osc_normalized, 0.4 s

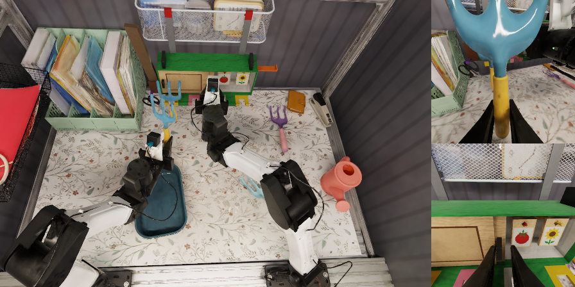R 566 -46 248, 100 -5 1, -5 -100 0, 23. L 408 104 178, 94 -31 -13, -31 -95 0, 23. Camera 12 -1 908, 46 -7 -89, -4 -100 5

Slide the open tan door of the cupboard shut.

[0.015, -0.146, 0.006, 0.004, -0.014, -0.004, 0.53, 0.000, -0.001, -0.009, 0.002, 0.011, 0.003, 1.00]
